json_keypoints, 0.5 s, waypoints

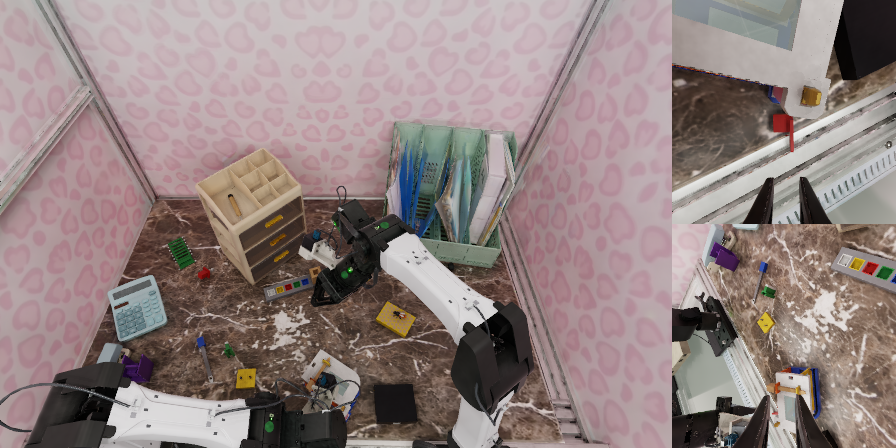R 265 -11 214, -15 61 -78, 66 -52 -54, 22. L 33 -25 64, 12 -36 -92, -35 -89 30, 21. Camera -103 -57 912, 63 2 -77, 1 -100 -1
{"right": {"points": [283.8, -83.4, 307.5, 251.5, 0.3, 225.1, 279.3, -21.5, 202.6]}, "left": {"points": [18.1, 18.3, 174.9, 25.8, -43.0, 70.0, 40.0, -7.0, 57.9]}}

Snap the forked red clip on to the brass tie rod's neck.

{"right": {"points": [284.3, -83.2, 307.4, 251.8, 0.5, 225.1, 279.8, -21.1, 202.7]}, "left": {"points": [20.0, 7.7, 157.8, 28.3, -53.6, 53.0, 42.2, -17.1, 40.7]}}
